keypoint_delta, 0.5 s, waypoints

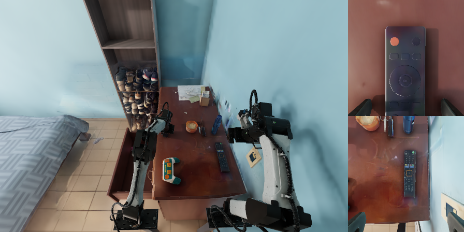R 310 534 373, -1 89 45, 100 2 -1, 94. L -61 825 643, 5 90 42, 99 0 -12, 79. Camera 839, 0 72 70, 100 0 0

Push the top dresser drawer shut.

R500500500 L485454478514503480506511488
